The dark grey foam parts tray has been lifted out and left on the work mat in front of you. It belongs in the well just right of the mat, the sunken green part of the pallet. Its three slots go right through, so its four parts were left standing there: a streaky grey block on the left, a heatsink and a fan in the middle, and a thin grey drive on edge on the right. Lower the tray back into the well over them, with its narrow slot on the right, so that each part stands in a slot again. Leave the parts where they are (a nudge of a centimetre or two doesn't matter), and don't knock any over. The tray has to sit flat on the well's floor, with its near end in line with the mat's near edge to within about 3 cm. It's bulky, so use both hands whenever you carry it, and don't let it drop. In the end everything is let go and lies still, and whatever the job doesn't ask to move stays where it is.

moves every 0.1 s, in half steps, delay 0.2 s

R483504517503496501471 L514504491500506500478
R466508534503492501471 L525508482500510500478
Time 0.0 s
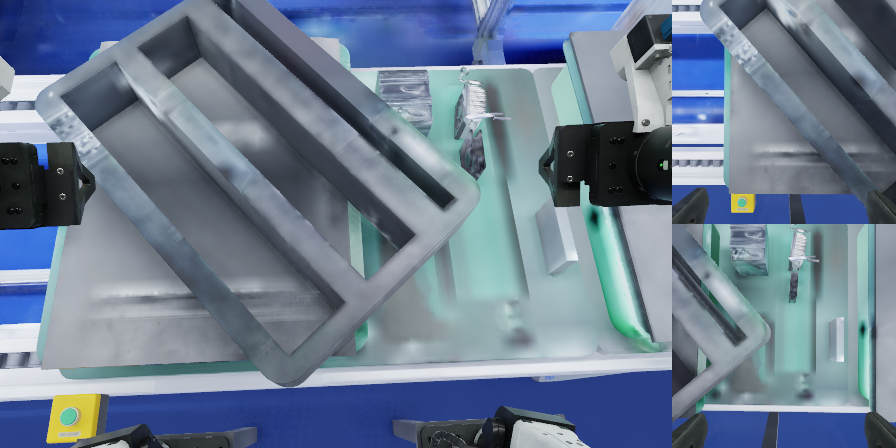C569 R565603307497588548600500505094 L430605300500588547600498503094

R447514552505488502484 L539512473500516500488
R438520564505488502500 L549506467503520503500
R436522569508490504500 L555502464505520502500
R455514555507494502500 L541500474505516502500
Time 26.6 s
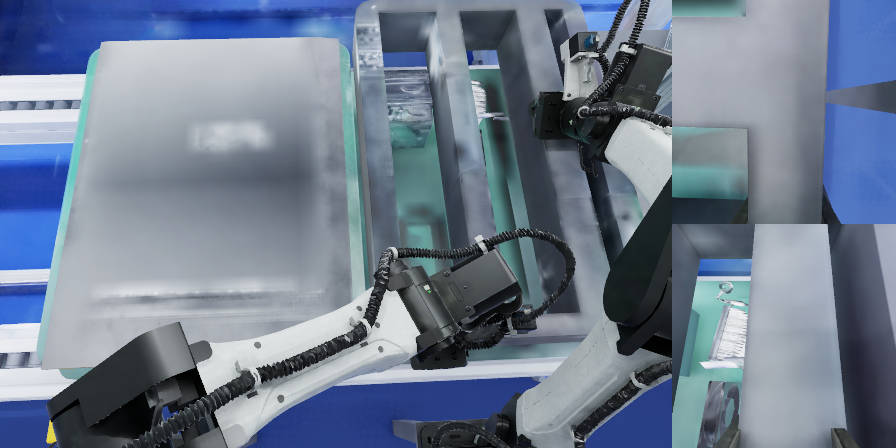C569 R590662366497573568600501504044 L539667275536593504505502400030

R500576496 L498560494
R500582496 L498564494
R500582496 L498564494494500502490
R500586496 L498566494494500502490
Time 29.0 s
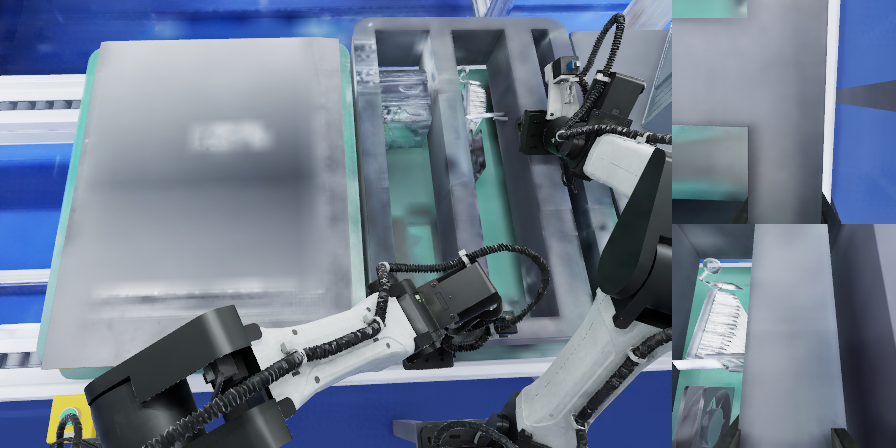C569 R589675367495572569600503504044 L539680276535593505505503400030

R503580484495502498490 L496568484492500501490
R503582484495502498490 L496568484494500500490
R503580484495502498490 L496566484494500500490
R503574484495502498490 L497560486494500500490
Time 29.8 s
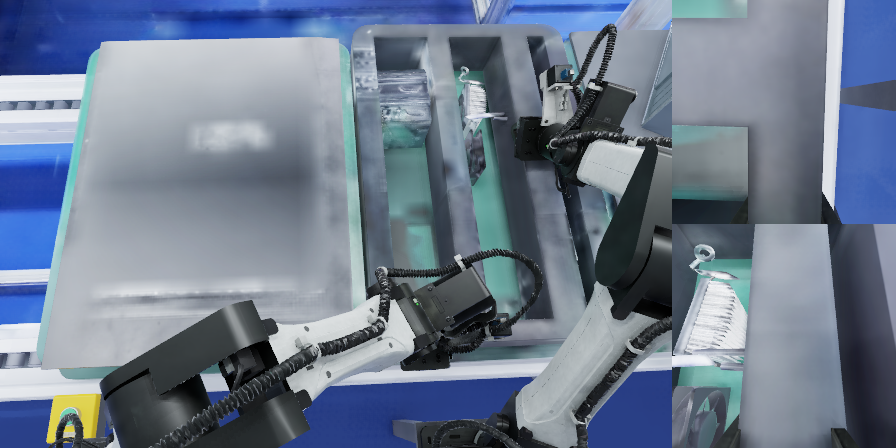C569 R589680367495572569600503504044 L539684276535593505505504400030

R503560484494502496490 L497548486492500501490
R503548486494500496490 L499540485494500500490
R504532488493502498490 L498530488
R504522488493502498490 L496524491
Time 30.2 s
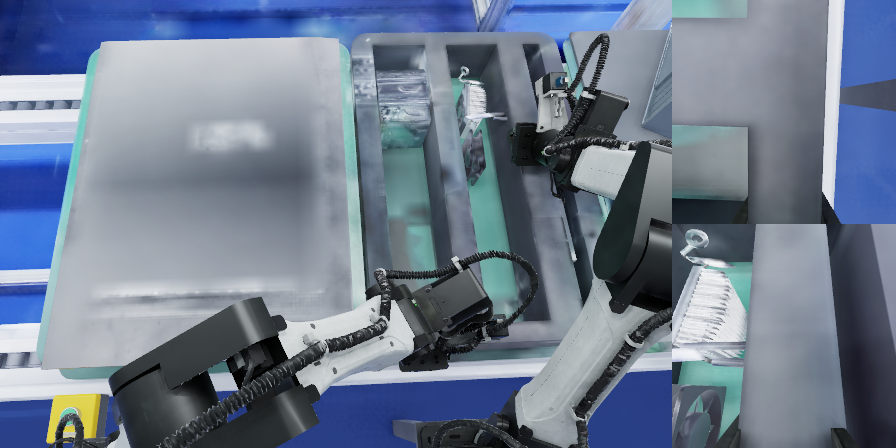C569 R589684367495572569600502504044 L539687275536593504506502400030

R501520487494502500490 L495520491
R500500500500500500490 L500500500500500500490
hold
R499500498
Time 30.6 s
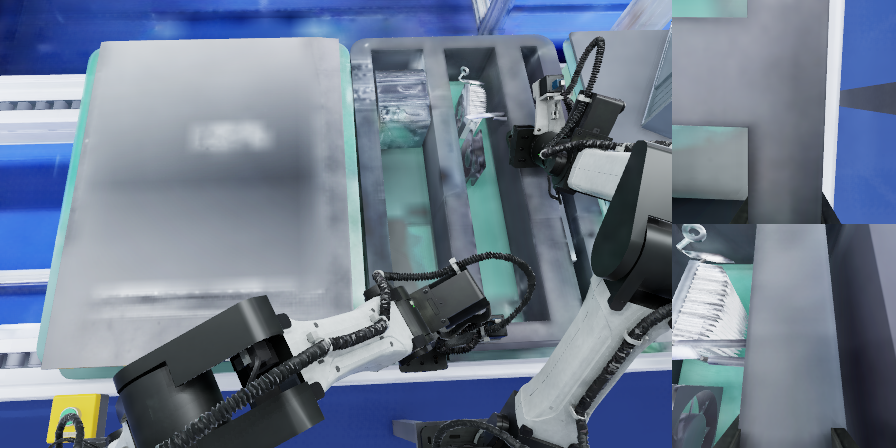C569 R589685367496572570600501505044 L539688275537593503506501400030

R500498496
R500496496
R500496494
R500496494
R500492494
R500490494 L501498497
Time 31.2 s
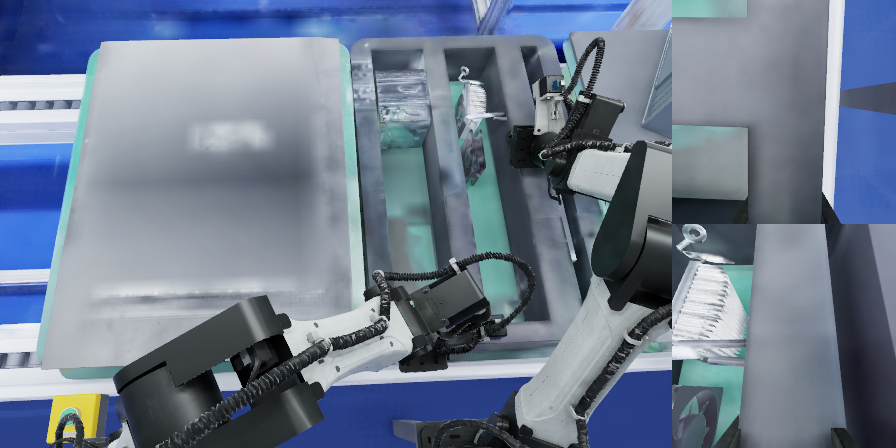C569 R589685367496571570600501505044 L539688275537593503506501400030

R500490494498500501514 L501498497500500500522
R500490494498500501511 L499498498500500500522
R500490494498500501510 L499498498500500500519
R499498485492502501500 L485506478489504506500
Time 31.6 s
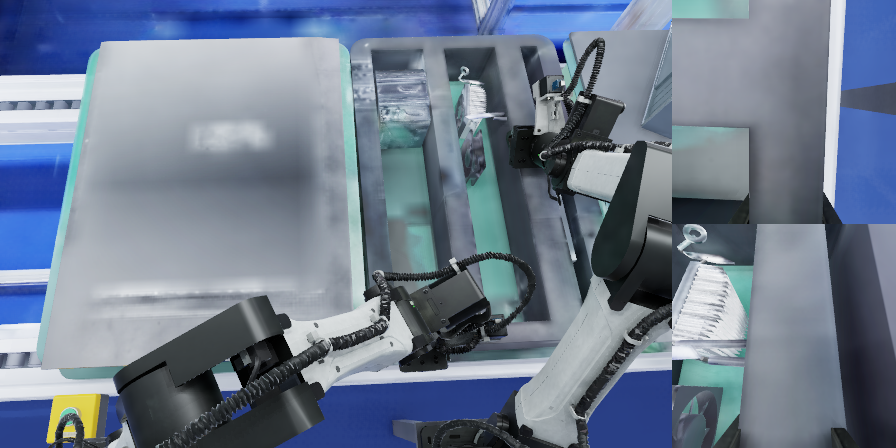C569 R589684367496570571600500505049 L540688277538592506507504400041

R501504480488504502500 L485506478489504506500
R500506478488504502500 L485506478489504506500
R499494479488504502500 L486494480489502506500
R493480481488504502500 L485482482490502508500
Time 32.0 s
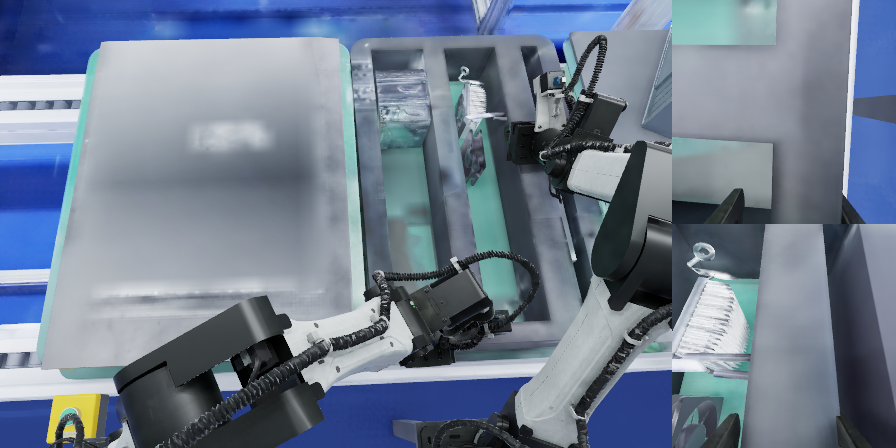C569 R589683369495568573600499507055 L541687278539592509508506400051

R496442478490504502500 L482444481490502508500
R499412475492506501500 L480406482489502506500
R502386465492506501500 L476370481493502503500
R505376456492504501500 L469354480493502503500
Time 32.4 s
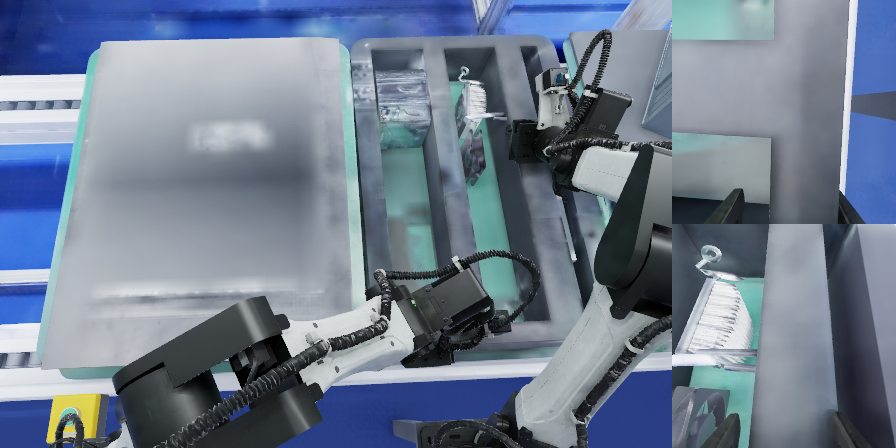C569 R588678367495570572600500507055 L541685278538592508507505400051

R506388442490504502500 L453370477490502508500
R505402434488504502500 L441390473488502513500
R508442448488504502500 L441438473485502516500
R506478464489502504500 L450472474485504516500
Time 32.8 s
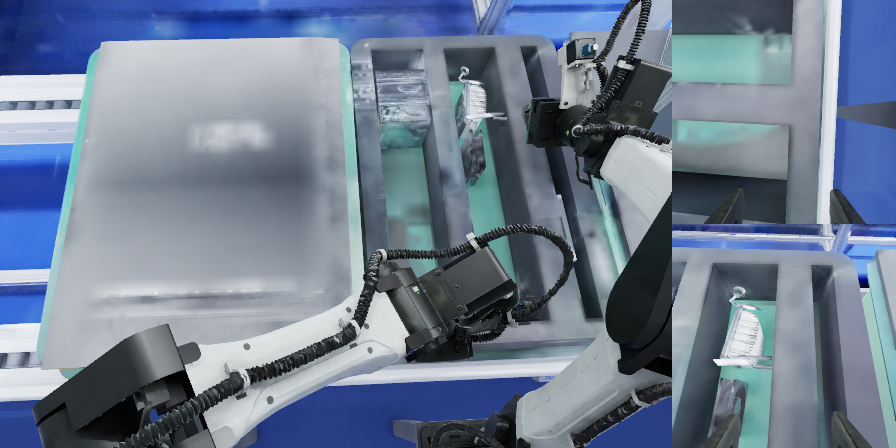C569 R587658362496568573600499506055 L541663278543590511508508401051

R500506478487500505500 L459496477486504514500
R501514485489500504500 L468498478487504511500
R502510489491500504500 L476496481490504508500
R504506492493502503500 L478494481489504506500
